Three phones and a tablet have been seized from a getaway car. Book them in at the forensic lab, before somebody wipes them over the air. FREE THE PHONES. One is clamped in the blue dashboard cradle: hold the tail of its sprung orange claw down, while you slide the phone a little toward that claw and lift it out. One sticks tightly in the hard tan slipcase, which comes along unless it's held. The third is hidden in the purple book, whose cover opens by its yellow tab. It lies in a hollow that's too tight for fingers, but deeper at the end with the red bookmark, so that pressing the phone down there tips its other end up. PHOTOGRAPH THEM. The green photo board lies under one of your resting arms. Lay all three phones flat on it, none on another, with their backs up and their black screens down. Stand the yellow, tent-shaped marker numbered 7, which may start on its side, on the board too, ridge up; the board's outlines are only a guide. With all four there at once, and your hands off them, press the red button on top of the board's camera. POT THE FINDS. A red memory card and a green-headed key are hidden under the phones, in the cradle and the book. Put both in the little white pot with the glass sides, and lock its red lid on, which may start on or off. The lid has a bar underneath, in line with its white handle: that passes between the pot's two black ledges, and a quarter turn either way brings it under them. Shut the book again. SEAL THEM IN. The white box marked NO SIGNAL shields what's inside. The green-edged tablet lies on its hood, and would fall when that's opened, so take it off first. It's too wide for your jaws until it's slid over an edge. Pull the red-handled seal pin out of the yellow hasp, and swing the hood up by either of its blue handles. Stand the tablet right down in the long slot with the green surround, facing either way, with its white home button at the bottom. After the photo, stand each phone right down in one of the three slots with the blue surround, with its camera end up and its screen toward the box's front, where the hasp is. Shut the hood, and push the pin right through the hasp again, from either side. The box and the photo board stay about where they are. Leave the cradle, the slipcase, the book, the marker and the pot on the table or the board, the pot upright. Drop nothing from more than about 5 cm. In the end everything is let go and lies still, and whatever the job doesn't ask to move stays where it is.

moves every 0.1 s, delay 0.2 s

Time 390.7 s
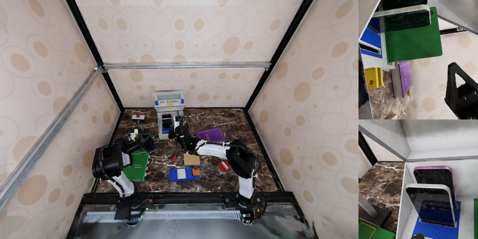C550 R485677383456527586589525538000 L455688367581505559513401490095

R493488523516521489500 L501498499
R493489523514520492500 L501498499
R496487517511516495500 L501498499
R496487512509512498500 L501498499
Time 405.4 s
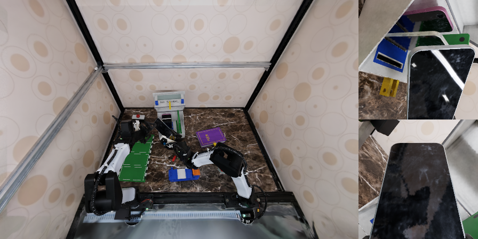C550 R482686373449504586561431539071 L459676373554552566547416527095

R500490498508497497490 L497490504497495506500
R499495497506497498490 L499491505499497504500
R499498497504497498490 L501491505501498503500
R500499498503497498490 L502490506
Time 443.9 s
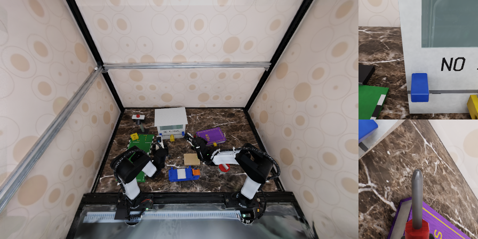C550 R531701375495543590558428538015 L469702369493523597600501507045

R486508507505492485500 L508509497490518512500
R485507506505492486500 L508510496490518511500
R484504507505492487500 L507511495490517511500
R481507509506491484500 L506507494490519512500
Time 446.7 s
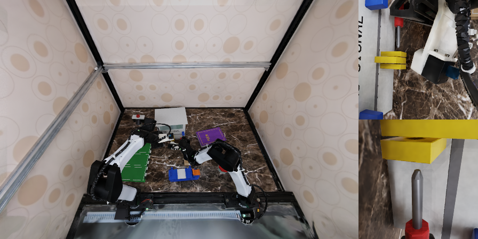C550 R508715383488536593497407536015 L476690359542585533511531406045

L505494506499504497500
L505494506500503497500
L505495506500502496500
L505495505499502496500
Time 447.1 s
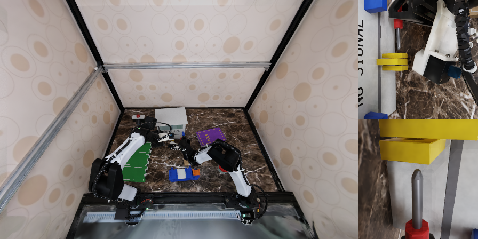C550 R508715383488536593497407536015 L476689360542585532508532405045

L505495505499502496500
L505495505499502496500
L505495504499502496500
L505495504499502496500
L504496503499502497500
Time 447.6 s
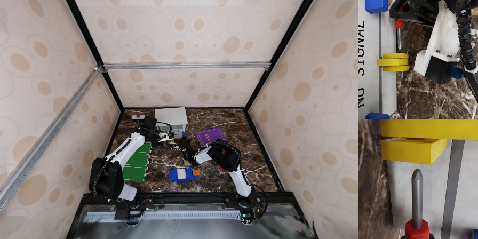C550 R508715383488536593496407536015 L476689361542585532507532405045

L503498500
hold
hold
hold
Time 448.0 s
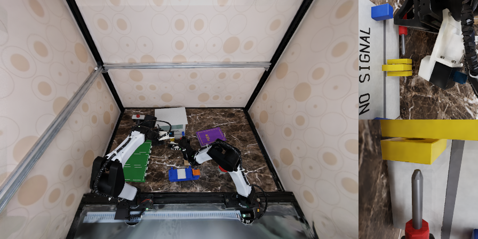C550 R508715383488536593496407536015 L477688362545584531507531405045

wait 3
R499500499
hold
R499501499
R498501500
R496501499
R494500499
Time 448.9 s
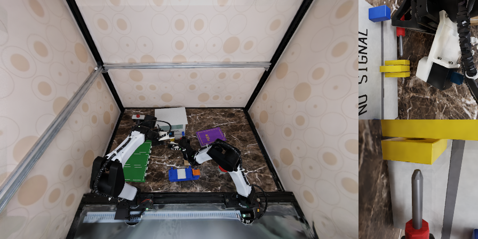C550 R508715383488536593496407536015 L477688361545584530507530405045

R493499498
R492500497
R492501496
R493502496
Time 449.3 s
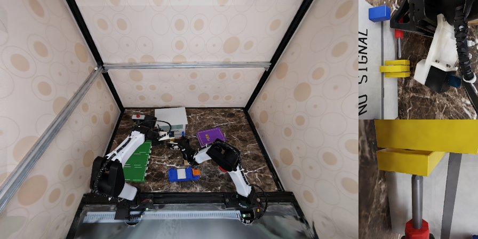C550 R507715384488535593497406535015 L477688361545584530507530405045

R493501496
R493500497
R494499498
R495499498
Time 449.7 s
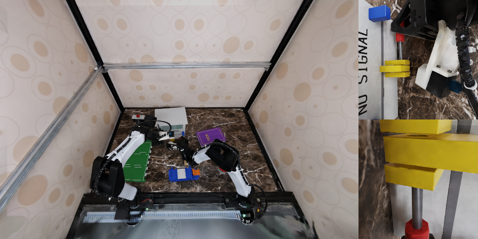C550 R506715383489535593495407535015 L477688361545584530507530405045

R495499498
R495499498
R495499498
R495499498
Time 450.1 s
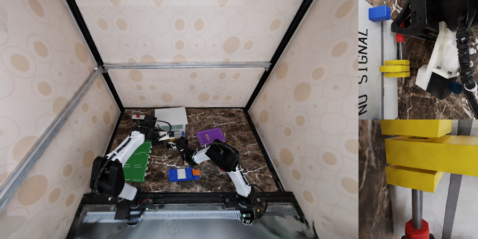C550 R506715383489536593495407535015 L477688361545584530507530405045

R495499499
R496500499
hold
hold
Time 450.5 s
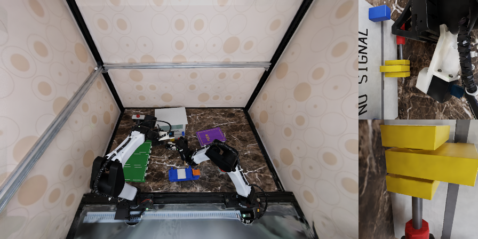C550 R504715383489536593496407535015 L477688361545584530507530405045

hold
R500500500500500500508
hold
R498500499
R497501499
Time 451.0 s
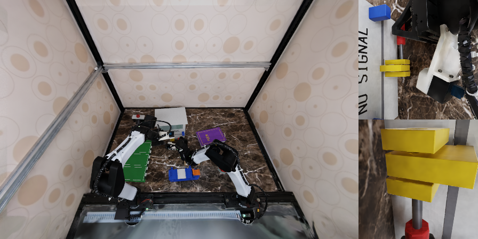C550 R504715383488536593496407536015 L477688361545584530507530405045

R494501499
R492501499
R492501498
R492501498
R493500498
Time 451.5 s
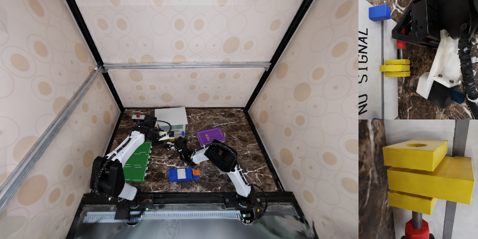C550 R502716383487536593497407535015 L477688361545584530507530405045

R493500498
R493500498
R493500498
R494500498
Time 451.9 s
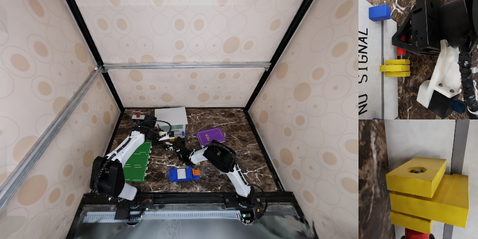C550 R499716382487536592497407536015 L477688361545584530507530405045

R495499499
R497499499
R497499499
R497499499
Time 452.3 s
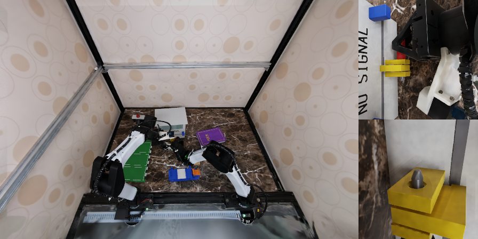C550 R497716382488536593497407536015 L477688361545584530507530405045

R497499500
R497499500
R497499500
R497499500
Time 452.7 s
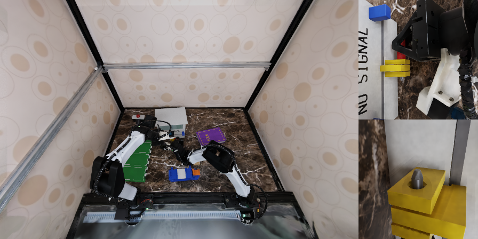C550 R497716382489536593496407536015 L477688361545584530507530405045

R497499500
R498499500
R500499501
hold
R501499501
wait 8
R501499500500499501519 L497499495498500500500
R501499500500499501519 L495498489496501501500
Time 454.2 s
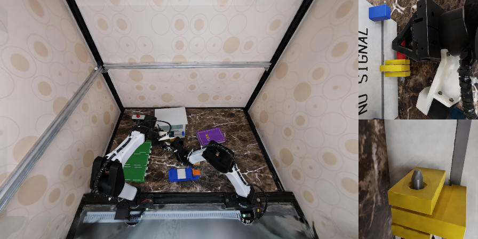C550 R497715382490536593496407535015 L477688361545584530507530405045

R505500499500501499512 L489488482495501501500
R509503498500503497500 L483477476494502501500
R512502492500504496500 L480465477497502500500
R513499488500505496500 L481459479500502499500
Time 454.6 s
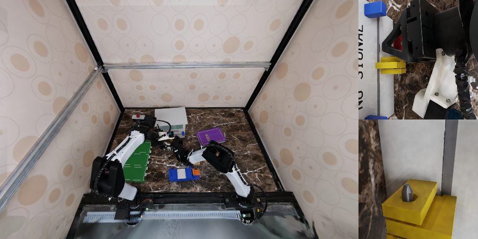C550 R495715382484535592498406535034 L476687360544586528507527404045

R513498489500505496500 L488472481500503499500
R512489483500505496500 L494483485499503499500
R512482479501505497500 L497491489499503499500
R514481478500506497500 L498492494
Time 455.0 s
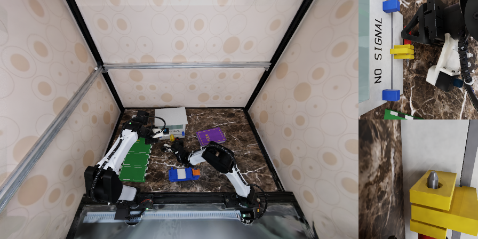C550 R497717379485537592496407536034 L470676358543585531508530405045

R512481482500506498500 L499492495501502498500
R513485486500506497500 L501494495501502498500
R514489489500506496500 L502496495500502498500
R514491490500505496500 L502496495500502498500
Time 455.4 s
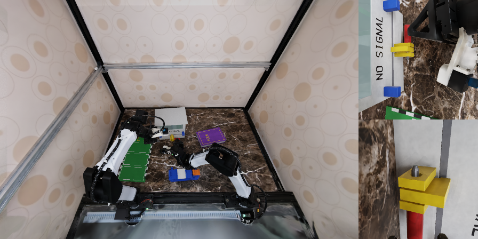C550 R496712374484536592497407536034 L469675358542585531507531405045

R513491492500505496500 L502496495500502498500
R512490494500505497500 L502496495500502498500
R510488496500505498500 L502496495500502498500
R510488496501505498500 L501496495
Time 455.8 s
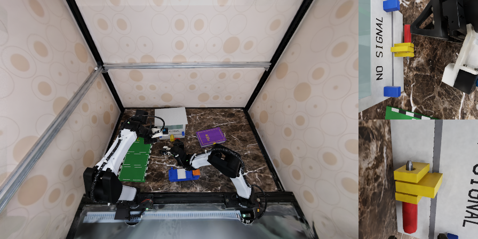C550 R497710372484536592496407536034 L469675358543585531507531405045

R509489496501505498500 L500496496
R509492497501505498500 L500497497
R510494497500505497500
R511494497500505497500
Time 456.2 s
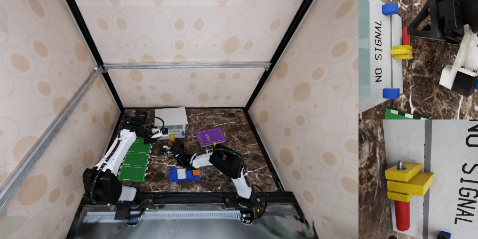C550 R496708371484536592497407536034 L469674357544584530506531405045

R511494498500505497500
R510494498501505498500
R509495498501504498500
R507499498500503498500
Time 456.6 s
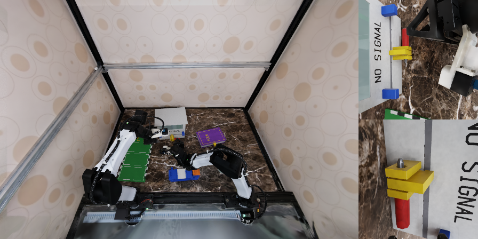C550 R497707371485536592497407536034 L469674356545584530506530405045

R505502498
R503503499
R501502500
hold
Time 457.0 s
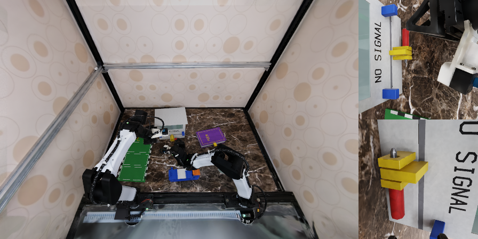C550 R499706371488536593497407535034 L469673356545584530506531405045

hold
hold
hold
hold
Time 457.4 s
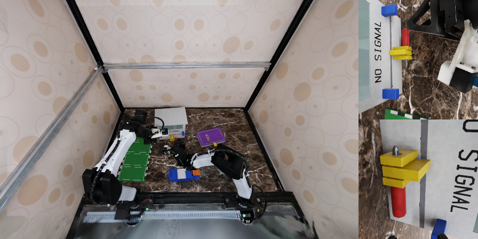C550 R499706371489536593496407536034 L469673356545584530506531405045

hold
hold
hold
hold
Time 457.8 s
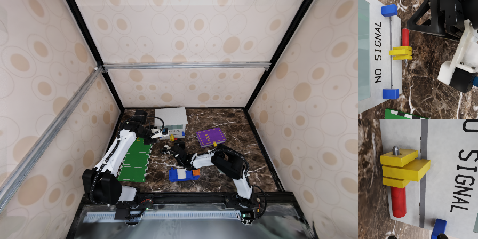C550 R499706371489536593496407536034 L469673356545584530506531405045

hold
hold
hold
hold
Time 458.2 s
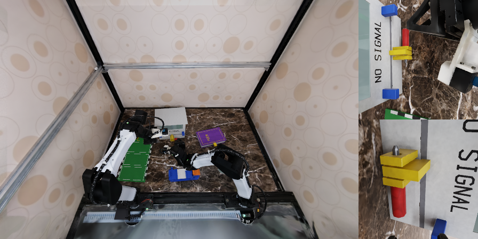C550 R499706371489536593496407536034 L469673356545584530506531405045

done
